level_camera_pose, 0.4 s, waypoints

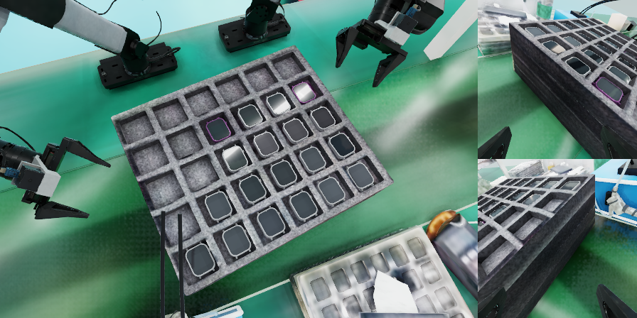R -239 542 161, 89 41 -22, -35 29 -89, 94. L 283 534 430, -39 39 -83, -92 -26 30, 94. Camera 690, 4 92 38, 100 -4 0
R440635290589541478465529411094 L571634358461539417408474530094

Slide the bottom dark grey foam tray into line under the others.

R437632288589535471461527412095 L573632358463535414408473529095
